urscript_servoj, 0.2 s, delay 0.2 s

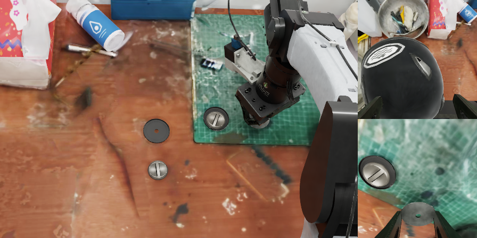R joints -4 117 89 -63 0 -35, 378 -252 46, -2 0 -100, 52 -85 -1, 43. L joints 13 78 99 -83 5 12, 281 279 299, 47 2 -88, 1 -100 -2, 92. Camera 8 0 798, 43 -13 -89, -6 -99 11
servoj([-0.0624, 2.0357, 1.5448, -1.0983, -0.0006, -0.6078]) # right
rq_move(135) # right
servoj([0.2299, 1.3603, 1.7231, -1.4495, 0.0926, 0.2042]) # left
rq_move(1) # left

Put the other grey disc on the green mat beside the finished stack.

servoj([-0.0787, 2.0729, 1.5283, -1.0448, -0.0026, -0.6384]) # right
rq_move(178) # right
rq_move(0) # left
